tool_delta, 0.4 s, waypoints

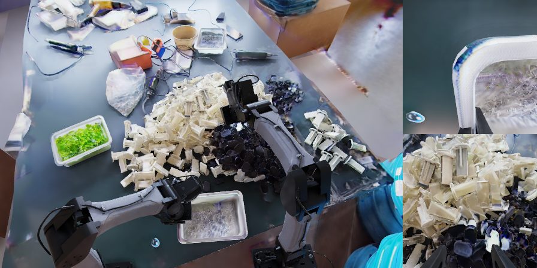R 95 715 589, -22 76 62, 94 0 34, 53. L -90 890 243, 9 100 -1, 99 -9 7, 5. Camera 944, -1 82 57, 100 2 0

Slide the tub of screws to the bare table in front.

R500500500500500500501 L509587493481507483495
